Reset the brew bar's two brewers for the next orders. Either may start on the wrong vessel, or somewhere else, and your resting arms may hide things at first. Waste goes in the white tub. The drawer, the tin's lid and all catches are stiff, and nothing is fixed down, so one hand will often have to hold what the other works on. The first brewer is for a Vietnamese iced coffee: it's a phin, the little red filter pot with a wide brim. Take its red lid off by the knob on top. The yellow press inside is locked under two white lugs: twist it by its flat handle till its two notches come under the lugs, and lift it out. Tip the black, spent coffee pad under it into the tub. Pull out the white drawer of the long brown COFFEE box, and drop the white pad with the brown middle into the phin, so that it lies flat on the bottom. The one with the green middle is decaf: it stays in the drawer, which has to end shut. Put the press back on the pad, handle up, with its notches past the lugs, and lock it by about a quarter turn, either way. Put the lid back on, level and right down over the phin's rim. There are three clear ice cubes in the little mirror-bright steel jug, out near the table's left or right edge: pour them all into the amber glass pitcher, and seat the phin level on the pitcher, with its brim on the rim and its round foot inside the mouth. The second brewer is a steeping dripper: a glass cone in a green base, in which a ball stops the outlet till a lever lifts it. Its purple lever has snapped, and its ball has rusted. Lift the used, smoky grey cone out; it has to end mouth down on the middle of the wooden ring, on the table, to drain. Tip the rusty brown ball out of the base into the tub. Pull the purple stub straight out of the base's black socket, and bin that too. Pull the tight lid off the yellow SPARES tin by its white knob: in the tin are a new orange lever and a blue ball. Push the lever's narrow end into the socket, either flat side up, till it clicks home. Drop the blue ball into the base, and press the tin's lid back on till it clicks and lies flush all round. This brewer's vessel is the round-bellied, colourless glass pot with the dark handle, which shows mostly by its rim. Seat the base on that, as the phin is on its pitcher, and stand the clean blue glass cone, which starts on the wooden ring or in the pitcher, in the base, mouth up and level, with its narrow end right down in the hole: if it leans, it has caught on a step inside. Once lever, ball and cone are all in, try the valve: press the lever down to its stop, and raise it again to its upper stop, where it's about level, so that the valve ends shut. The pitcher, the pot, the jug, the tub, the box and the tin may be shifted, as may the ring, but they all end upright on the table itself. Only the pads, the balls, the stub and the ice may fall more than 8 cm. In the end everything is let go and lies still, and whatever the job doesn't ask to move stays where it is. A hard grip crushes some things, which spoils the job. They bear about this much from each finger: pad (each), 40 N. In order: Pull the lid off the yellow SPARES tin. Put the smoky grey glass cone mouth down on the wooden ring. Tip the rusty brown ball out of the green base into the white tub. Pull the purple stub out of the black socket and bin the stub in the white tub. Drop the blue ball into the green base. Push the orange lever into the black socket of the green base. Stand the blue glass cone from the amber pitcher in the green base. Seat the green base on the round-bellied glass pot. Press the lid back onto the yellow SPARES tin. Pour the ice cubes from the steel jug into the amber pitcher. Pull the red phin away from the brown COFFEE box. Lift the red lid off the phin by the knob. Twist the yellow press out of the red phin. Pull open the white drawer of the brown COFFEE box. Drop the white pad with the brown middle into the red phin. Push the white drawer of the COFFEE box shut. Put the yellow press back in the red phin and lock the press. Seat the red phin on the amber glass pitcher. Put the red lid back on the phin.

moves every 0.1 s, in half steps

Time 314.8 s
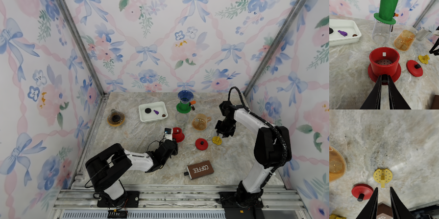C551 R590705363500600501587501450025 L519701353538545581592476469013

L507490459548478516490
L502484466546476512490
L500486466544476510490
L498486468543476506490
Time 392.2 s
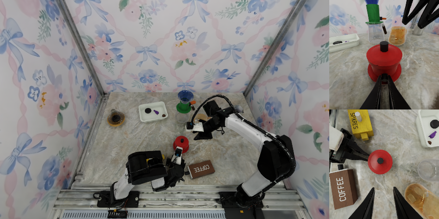C551 R548688354451587503497495600040 L527708340531522593595500469013

R556452485499516504500 L506444513
R560456482497516504500 L511448521
R572456482495520505500 L518434530
R556464485497514504500 L518436528503496496490
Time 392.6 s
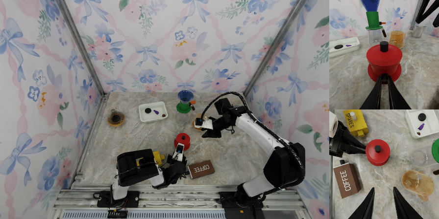C551 R558682354451587509509494599040 L528702342531523592595500469013

R554462481497514504500 L525432535503498496490
R556460481497514504500 L530434543
R570450483497518504500 L539422553
R553454485501514504500 L532426542503498496490
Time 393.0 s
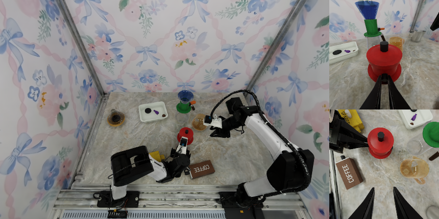C551 R569679354453587513519496598040 L533695348530524592595500469013

R549448486503514506500 L534430542505500495490
R553444487503514506500 L536438548
R569438491503520506500 L546430561
R551446491503514506500 L539438549505498495490
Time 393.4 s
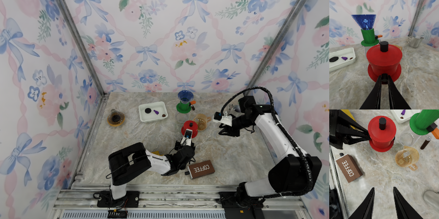C551 R580674354455587518530496595040 L539686355531522592595499468013

R518462486503504506500 L541454551
R494474483501496506500 L543472555501502504490
R490478487501496506500 L553470568
R491476489503498506500 L539466553
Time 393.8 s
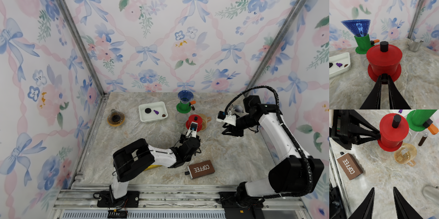C551 R582673353455587518531497595040 L546684363532524592595500467013

R491476491503498506500 L541470553
R491478493505498505500 L546480557504502497490
R494484497 L553484568
R498492498 L539482553506500497490
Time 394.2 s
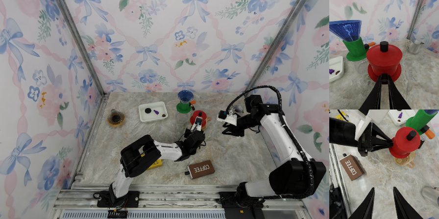C551 R581670352452586519530495595040 L552684371533525591594500466013

R498500500 L532480546505500495490
L529478539507500495490
L531478540507500493490
L525478539507498493490
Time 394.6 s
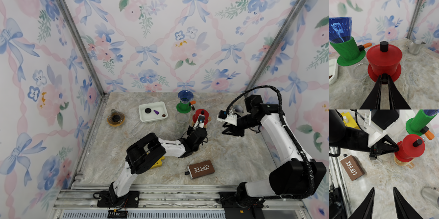C551 R581670352452586519530495595040 L557687376534526591594501465013

L521476536507498493490
L518472532507498493490
L518470528509498493490
L516470528509498491490
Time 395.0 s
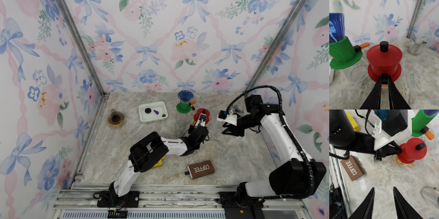C551 R581670352452586519530495595040 L559688378534526590593502464013

L516470528509496491490
L516468528509496491490
L511464525509496491490
L507462521509496491490
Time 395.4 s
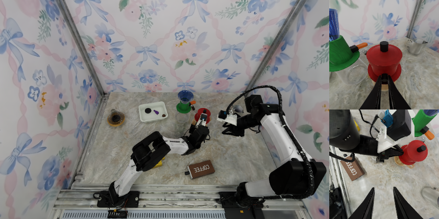C551 R581670352452586519530495595040 L561690380534526590593502464013

L504462518507496491490
L504462518507496491490
L504462518507496491490
L504462518509496491490
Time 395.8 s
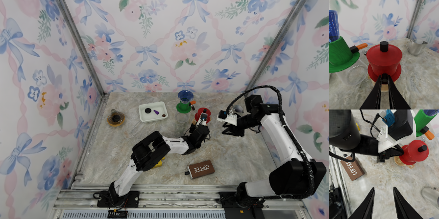C551 R581670352452586519530496595040 L561688380534525590593501464013

L502466514507496491490
L499476510505498493490
L499486504503498496490
L500488502
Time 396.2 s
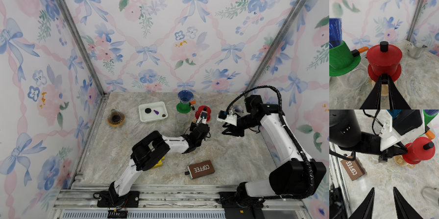C551 R581670352452586519530496595040 L561686382534524591594500465013

L500488502
L500490502
L500494500
L500496500
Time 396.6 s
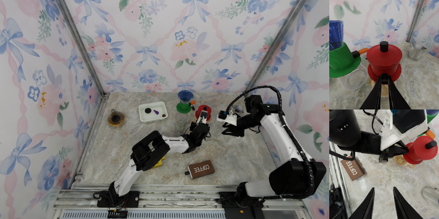C551 R581670352452586519530496595040 L561685382534522591594499465013

hold
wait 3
L502514498
L500526498
L502534498
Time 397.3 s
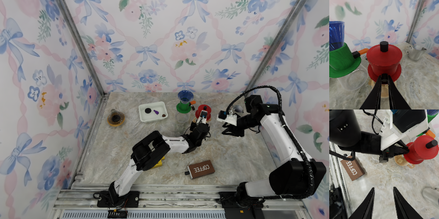C551 R581670352452586519530496595040 L561685382534521592594498465013

L499536496
L497538496
L497534494
L495536495
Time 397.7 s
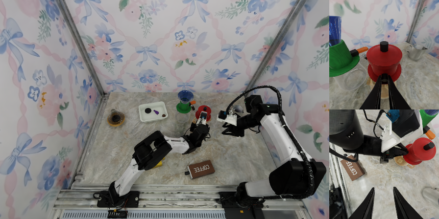C551 R581670352452586519530496595040 L562687383534520592594498466013

L495538495
L495542493
L493546493
L493542493
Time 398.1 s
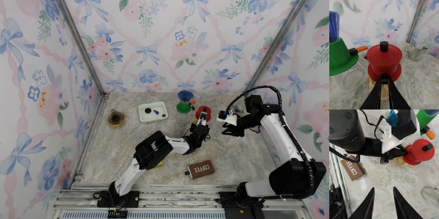C551 R581670352452586519530496595040 L562689383534519592594497466013

L493538491497500506490
L491536491497500506490
L491534491497502506490
L491534491497502506490
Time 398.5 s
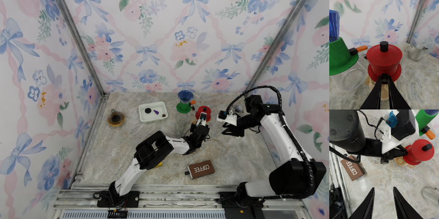C551 R581670352452586519530496595040 L562689383534519592594497466013

L493536491495502507490
L495530493495502507490
L497520494
L497520494
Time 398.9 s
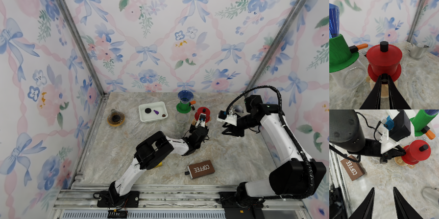C551 R581670352452586519530496595040 L561691382534519592594498466013

L499518496
L499518496497502504490
L499518496497502504490
L499518496497502504490
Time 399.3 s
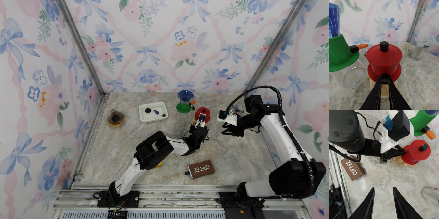C551 R581670352452586519530496595040 L561691382534519592594497466013

L500516498497502504490
L500516498497500504490
L500516498497500504490
L500516498497500504490
L498514498497500504490
L498514498497500504490
L498514498497500504490
L498514498497500504490
L498514498497500504490
L500514498497500504490
L500514498497500504490
L498514500497500504490
L498514500497500504490
L498512500
L500512498
L500512498
L500512498
L498512500
L498512500
L498512498
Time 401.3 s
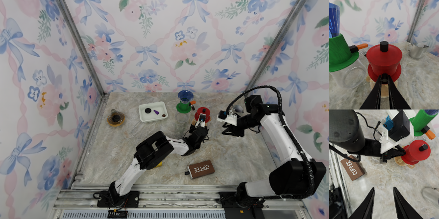C551 R581670352452586519530496595040 L561691382534519592594497466013

L498512498
L498510498
L498510498
L498508498
L498508498
L498508498
L498508498
L498506498
L498506498
L498506500
L500506498500500502518
L500506498500500502518
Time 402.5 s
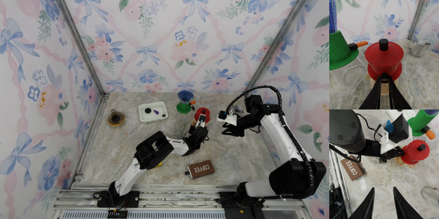C551 R581670352452586519530496595040 L561694382534522591594499466021

L500498500502500500515
L501486504
L501486504
L501486504
L494470487
